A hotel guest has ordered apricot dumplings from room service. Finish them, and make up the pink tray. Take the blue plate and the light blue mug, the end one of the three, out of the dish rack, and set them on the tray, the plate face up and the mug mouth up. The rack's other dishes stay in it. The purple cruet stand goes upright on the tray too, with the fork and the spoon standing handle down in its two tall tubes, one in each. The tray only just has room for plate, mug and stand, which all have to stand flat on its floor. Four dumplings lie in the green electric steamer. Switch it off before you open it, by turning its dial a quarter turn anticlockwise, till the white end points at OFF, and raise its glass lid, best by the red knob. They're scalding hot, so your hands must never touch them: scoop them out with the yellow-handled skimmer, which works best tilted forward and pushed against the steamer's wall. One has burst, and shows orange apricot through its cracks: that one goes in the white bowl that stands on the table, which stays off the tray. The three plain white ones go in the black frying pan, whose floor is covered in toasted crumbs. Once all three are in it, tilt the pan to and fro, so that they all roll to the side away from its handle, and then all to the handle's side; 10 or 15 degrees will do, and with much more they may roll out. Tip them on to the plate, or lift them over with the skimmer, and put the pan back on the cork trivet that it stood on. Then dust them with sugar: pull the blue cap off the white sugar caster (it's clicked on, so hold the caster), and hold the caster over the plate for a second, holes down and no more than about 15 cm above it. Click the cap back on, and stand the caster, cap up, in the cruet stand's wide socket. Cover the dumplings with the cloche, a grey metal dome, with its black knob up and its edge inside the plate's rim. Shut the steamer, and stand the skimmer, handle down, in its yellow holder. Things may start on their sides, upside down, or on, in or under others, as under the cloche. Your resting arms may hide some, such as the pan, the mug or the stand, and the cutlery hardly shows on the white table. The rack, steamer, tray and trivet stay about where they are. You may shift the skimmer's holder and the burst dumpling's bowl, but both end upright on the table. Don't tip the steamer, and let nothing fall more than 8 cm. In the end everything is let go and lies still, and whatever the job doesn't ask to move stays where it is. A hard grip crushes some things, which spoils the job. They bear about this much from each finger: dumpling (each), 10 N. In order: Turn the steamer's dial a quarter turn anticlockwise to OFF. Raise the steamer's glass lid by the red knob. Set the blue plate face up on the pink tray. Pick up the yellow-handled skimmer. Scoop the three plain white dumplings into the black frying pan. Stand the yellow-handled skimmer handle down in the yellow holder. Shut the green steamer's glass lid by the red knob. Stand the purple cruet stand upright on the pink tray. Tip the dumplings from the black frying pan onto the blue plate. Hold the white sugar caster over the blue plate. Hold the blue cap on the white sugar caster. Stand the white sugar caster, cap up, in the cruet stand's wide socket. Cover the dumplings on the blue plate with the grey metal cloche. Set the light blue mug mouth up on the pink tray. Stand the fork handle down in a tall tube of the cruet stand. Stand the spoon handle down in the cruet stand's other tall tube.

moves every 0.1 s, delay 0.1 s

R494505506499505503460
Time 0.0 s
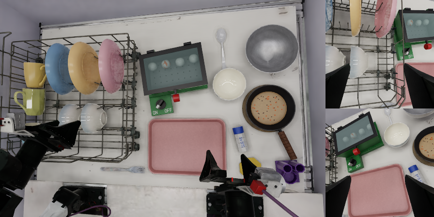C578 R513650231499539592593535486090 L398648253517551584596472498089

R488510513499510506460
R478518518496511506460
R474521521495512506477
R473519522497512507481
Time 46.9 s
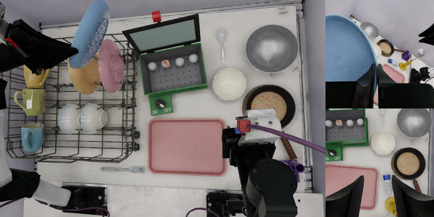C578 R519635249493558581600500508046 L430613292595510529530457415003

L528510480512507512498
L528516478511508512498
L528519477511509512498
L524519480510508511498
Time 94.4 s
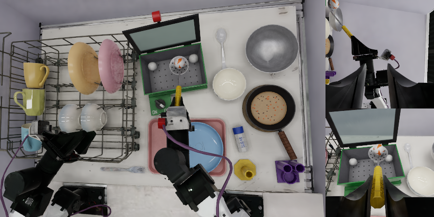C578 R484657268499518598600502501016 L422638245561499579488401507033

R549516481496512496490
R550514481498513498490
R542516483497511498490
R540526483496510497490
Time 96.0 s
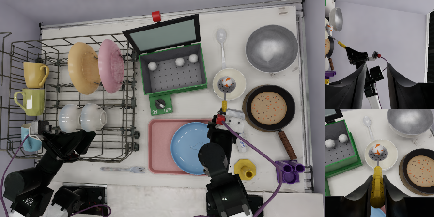C578 R515671262520541589597503477016 L422638245561499579488401507033

R505516505478498504490
R505513505479498505490
R505511505479499505490
R505512504480499505490
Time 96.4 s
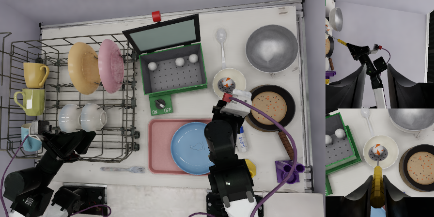C578 R517670267518555581597504476016 L422638245561499579488401507033

R505513503479499504490
R505514502480499504490
R506513503480499504490
R504514498484499503490
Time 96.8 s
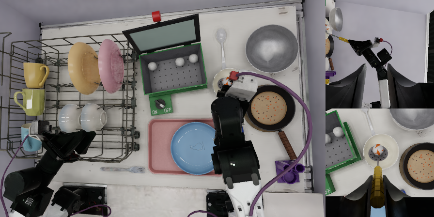C578 R518670273515566573597505475016 L422638245561499579488401507033

R504513497486499503490
R504513495488499502490
R504510498489500502490
R505509499490500502490
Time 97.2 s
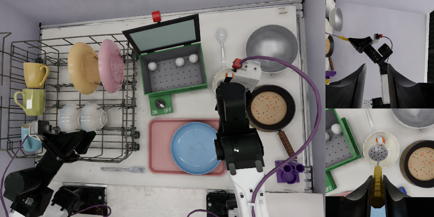C578 R519670275513572568597506475016 L422638245561499579488401507033

R505509499491500501490
R505509499492501501490
R506509499493501500490
R505509498494501500490
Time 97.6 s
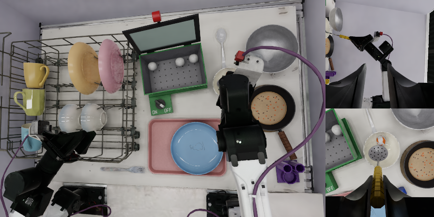C578 R519669277512574566597507475016 L422638245561499579488401507033

R505509496494501500490
R505509495494501500490
R505509494494500500490
R504510494495500500490
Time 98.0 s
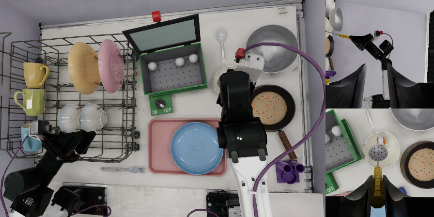C578 R520669278512574566597507475016 L422638245561499579488401507033

R504510494495500500490
R504510494495501500490
R503510494495501500490
R502509495496500499490
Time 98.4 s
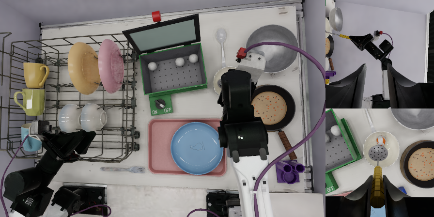C578 R520670277512576564596507474016 L422638245561499579488401507033

R501505496
R500502497
R500502498
R500502498
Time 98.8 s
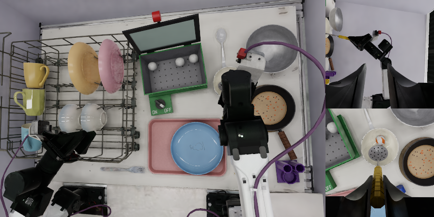C578 R521671276512577563596506474016 L422638245561499579488401507033

R500502499
R500502498
R500502498
R500502499
R500501499
hold
R501501498499500500490
R502502496498501500490
R502496493
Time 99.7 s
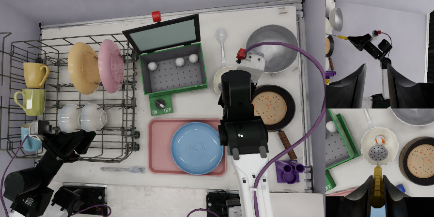C578 R521672276512577562596506474016 L422638245561499579488401507033

R501491490499501499490
R499479488501501498490
R498467487504501498490
R498454491508501498490
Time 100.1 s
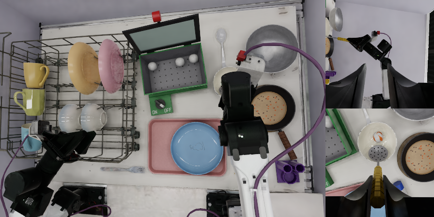C578 R521672273514579559596504473016 L422638245561499579488401507033

R495444495512500498490
R483442504517497497490
R472444510519493496490
R462453513519490497490
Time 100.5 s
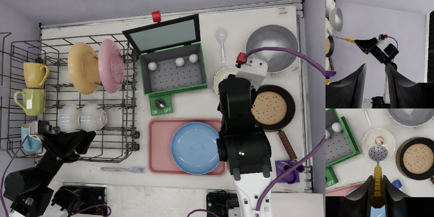C578 R517659272513572568597504477016 L422638245561499579488401507033

R459456518520489498490
R460458520521490498490
R459466517521490499490
R456474512521489499490
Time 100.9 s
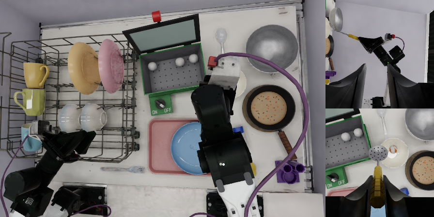C578 R506654275507565576599503489016 L422638245561499579488401507033

R459483508519490500490
R461495503516490500490
R463500503515490500490
R462505501514490501490
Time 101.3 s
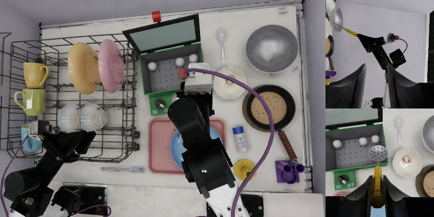C578 R492656275496555583600501504016 L422638245561499579488401507033

R469499502513492501490
R473503505506493501490
R477508508500494500490
R483506509499496501490
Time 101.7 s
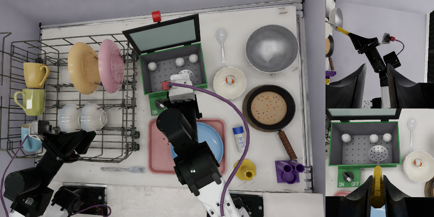C578 R484662274490553584599499512016 L422638245561499579488401507033

R484507518495497501490
R486499526494498502490
R488491525496499503490
R492495522497500503490
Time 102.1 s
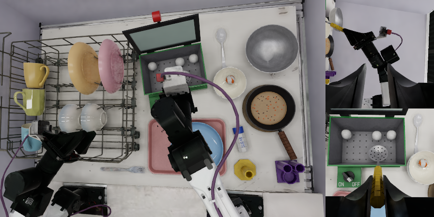C578 R480667280490559580599498514016 L422638245561499579488401507033

R496502516497500503490
R496502514497500503490
R495503512499500503490
R496501507
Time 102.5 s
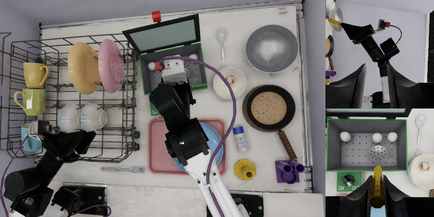C578 R481670282491563577599498513016 L422638245561499579488401507033

R495499505501500503490
R496501504501500503490
R496504504
R496507504
R496508503
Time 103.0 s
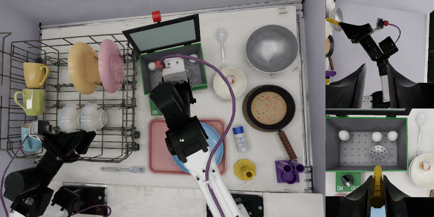C578 R481672282491564577599498514016 L422638245561499579488401507033

R496504504501500503490
R495499505501500503490
R495495506502500503490
R495496506502500503490
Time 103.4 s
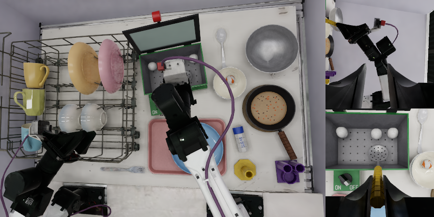C578 R481674282491564576599498514016 L422638245561499579488401507033

R495496506502500503490
R495496506502500503490
R495496506502500503490
R496496505502500503490
R497496504
R499495503
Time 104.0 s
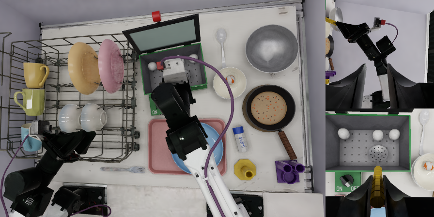C578 R480674283489563577599499514016 L422638245561499579488401507033

R500496502
R501497501
R500497501
R500497500
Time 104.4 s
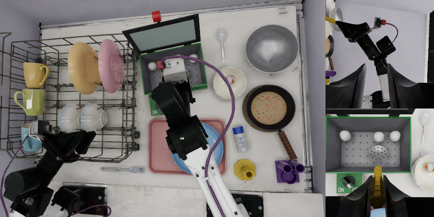C578 R480674283489563577599500514016 L422638245561499579488401507033

R500497500
R500497500
R500498500
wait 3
R500500501
R500500502502501500490
R501505501
R502510499501500500490
R502513502
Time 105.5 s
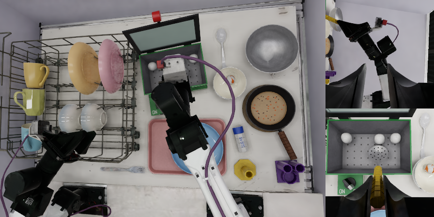C578 R479672284488561579599501514016 L422638245561499579488401507033

R503515505
R502513509
R501513513
R499510515
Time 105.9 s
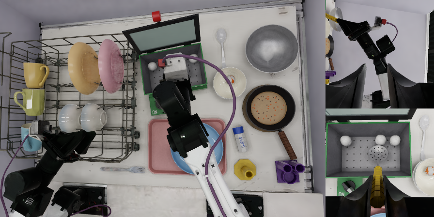C578 R480675286489562578599501513016 L422638245561499579488401507033

R497504515
R497501514
R498503512
R499502513
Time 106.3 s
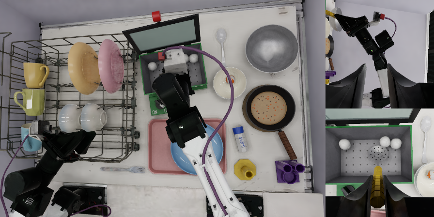C578 R479676290489562578599502513016 L422638245561499579488401507033

R500501513
R501501512
R500502510
R500503506
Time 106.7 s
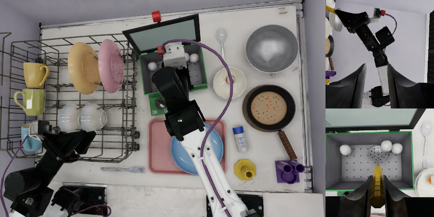C578 R479675294489561578599503512016 L422638245561499579488401507033

R501504503499499497490
R501504502
R501504501
R500497504506500499490
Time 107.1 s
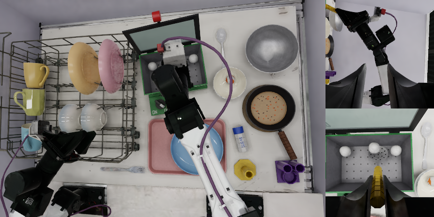C578 R479675295489561578599502512016 L422638245561499579488401507033

R499490507513500501490
R500492500518501501490
R502491493521501502490
R503492488523502502490
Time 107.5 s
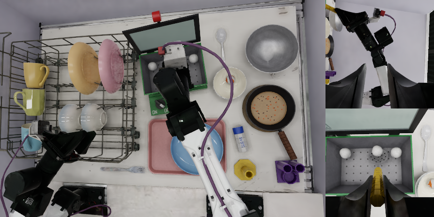C578 R479676294488555583599503513016 L422638245561499579488401507033

R503492488523502502490
R503491487523502502490
R503490488524502502490
R504494486522502502490
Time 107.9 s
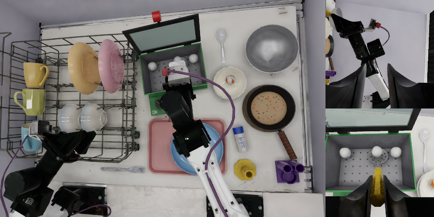C578 R480679288487542590599502513016 L422638245561499579488401507033

R505498484520502501490
R507503480514502499490
R508507477509502497490
R506490477507502497490
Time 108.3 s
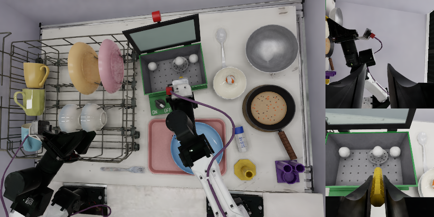C578 R481682283487530595599501513016 L422638245561499579488401507033

R504475478506501497490
R502459481507501499490
R502453481507500500490
R501459485505500500490
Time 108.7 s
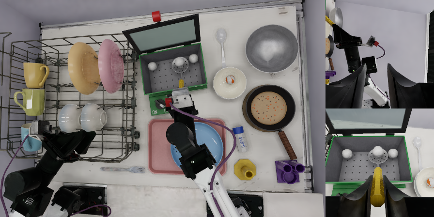C578 R481673278488523596599501513016 L422638245561499579488401507033

R499465488504500500490
R498479492
R499491493
R500498494
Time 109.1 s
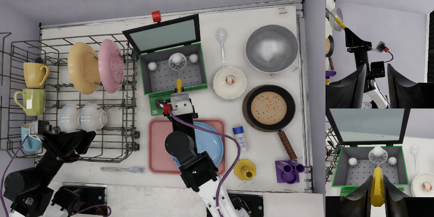C578 R481664277487519597599502513016 L422638245561499579488401507033

R500498495
R499496496
R499495496
R499495496
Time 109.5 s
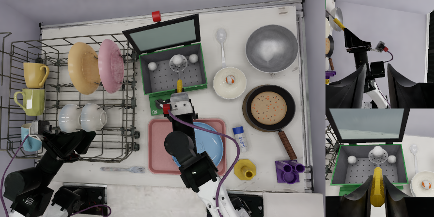C578 R481665276487521597599501513016 L422638245561499579488401507033

R500495498
R501497499
hold
hold
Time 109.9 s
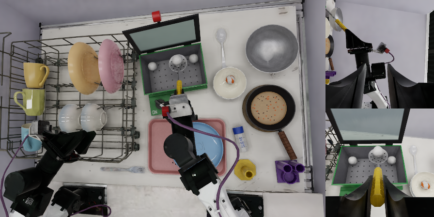C578 R481664276488520597599500513016 L422638245561499579488401507033

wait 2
R514501494499506498490
R528502487497512497490
R526502487497511497490
R531499483499512499490
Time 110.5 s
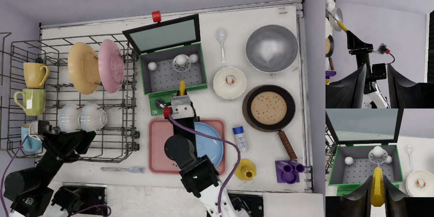C578 R486661274494519598600499506016 L422638245561499579488401507033

R533500481499513499490
R534504480498513500490
R539509477498515500490
R542516476498516500490
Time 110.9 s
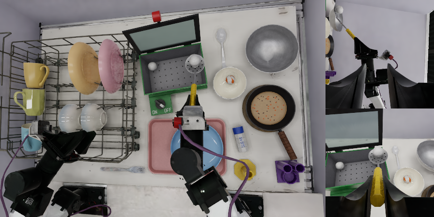C578 R494654268505514599600500495016 L422638245561499579488401507033

R537523479497515500490
R538529480496515499490
R538532480496515499490
R538535480495514499490
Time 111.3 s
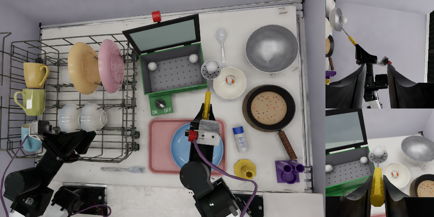C578 R503657262517513598599500483016 L422638245561499579488401507033

R541535478496516499490
R542534478496516500490
R538535479496515499490
R540535479496515499490
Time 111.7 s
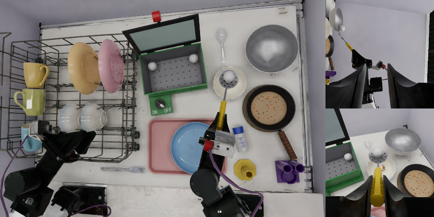C578 R515662255529512595596500470016 L422638245561499579488401507033

R540536478496515499490
R537535479496514499490
R537537478495514500490
R535539478494513500490
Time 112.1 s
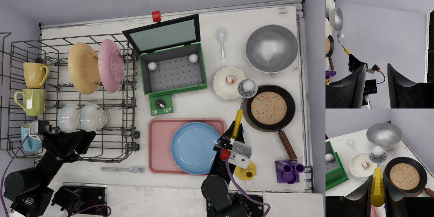C578 R525667249541511591591501459016 L422638245561499579488401507033

R533541479493512500490
R532542480490510501490
R530543482488509503490
R525537489485506506490
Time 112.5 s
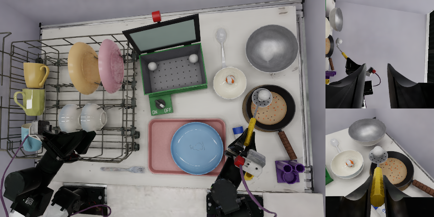C578 R534672244550513586586502449016 L422638245561499579488401507033

R517534496482502508490
R509528504480499511490
R505518509481497513490
R504512511483497514490
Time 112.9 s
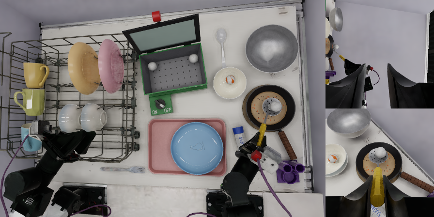C578 R542677242555526579582500443016 L422638245561499579488401507033

R505513510483498514490
R504513509483498514490
R504511509484498514490
R504508508485498514490
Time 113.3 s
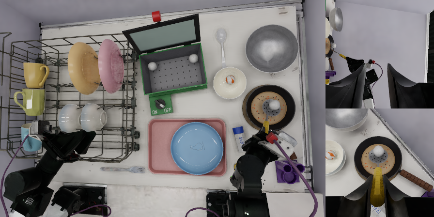C578 R546677247552545573582500442016 L422638245561499579488401507033

R504506508486498514490
R504505508486499513490
R504507508486499513490
R505508507486499513490
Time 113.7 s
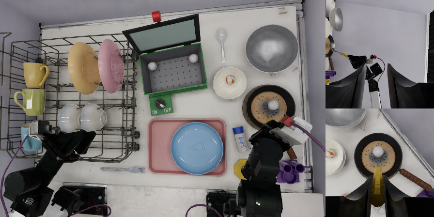C578 R549674250547557568582502442016 L422638245561499579488401507033

R506508507487500513490
R503509503489500511490
R502509502491500509490
R501509501492500508490
